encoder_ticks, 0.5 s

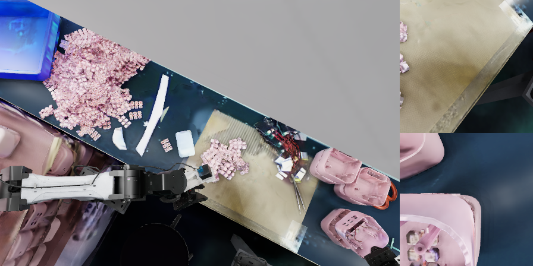R joints -52 84 73 -64 -19 -25, 232 -518 166, 41 1 -91, -38 -91 -18, 3. L joints -60 67 48 -23 10 -24, 149 -5 171, 22 -71 -67, -70 -59 40, 36. Camera 149 2 1014, 18 9 -98, 46 -89 0
1454,3008,2882,1320,1834,1762,3,1366,2814,2589,1786,2157,1776,36

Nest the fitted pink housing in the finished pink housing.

1448,3007,2866,1320,1821,1760,0,1366,2814,2589,1786,2157,1776,35
